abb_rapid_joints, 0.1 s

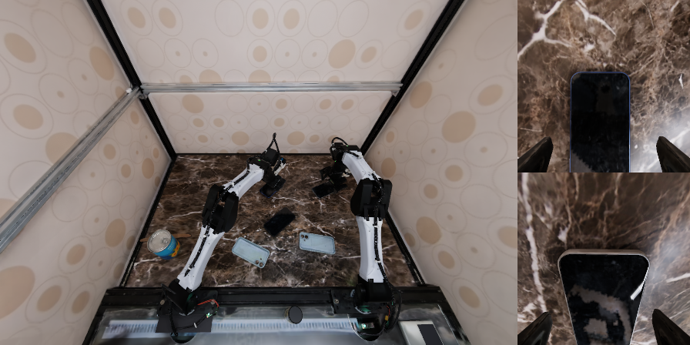R joints -2 148 136 -78 0 64, 496 -318 30, 1 0 -100, -91 -41 -1, 94. L joints -32 146 131 -47 6 9, 506 -25 51, 34 -33 -88, -68 -74 1, 93. Camera -60 61 798, 64 -1 -77, -1 -100 1
T_ROB_R: MoveAbsJ [-1.6,147.9,136.1,-77.6,0.2,64.5], vmax, fine, tool0;
T_ROB_R: g_MoveTo 93.9;
T_ROB_L: MoveAbsJ [-31.7,146.4,130.8,-46.7,6.0,9.5], vmax, fine, tool0;
T_ROB_L: g_MoveTo 93.5;

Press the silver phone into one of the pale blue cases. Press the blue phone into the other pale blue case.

T_ROB_R: MoveAbsJ [-1.7,150.7,138.9,-79.6,0.2,64.4], vmax, fine, tool0;
T_ROB_R: g_MoveTo 94.6;
T_ROB_L: MoveAbsJ [-31.4,152.2,135.0,-45.9,5.8,10.0], vmax, fine, tool0;
T_ROB_L: g_MoveTo 94.2;
